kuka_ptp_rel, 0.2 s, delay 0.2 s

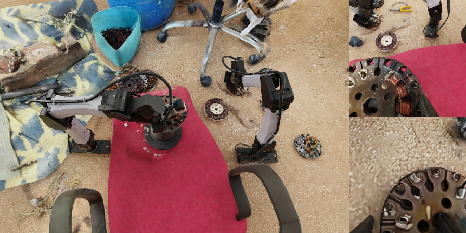R joints 16 114 62 1 17 15, 469 -338 31, 65 -11 -75, -11 -99 5, 75. L joints -91 93 104 -58 -13 -10, 35 -3 328, 23 -67 -70, -96 -27 -5, 29. Camera -294 -22 1043, 43 2 -90, 5 -100 0

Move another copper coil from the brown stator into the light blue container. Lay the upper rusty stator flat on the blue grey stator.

R: PTP_REL {A1 0.00, A2 -0.08, A3 0.08, A4 -0.16, A5 0.00, A6 0.00}
R: GRIP(75.4)
L: GRIP(28.6)
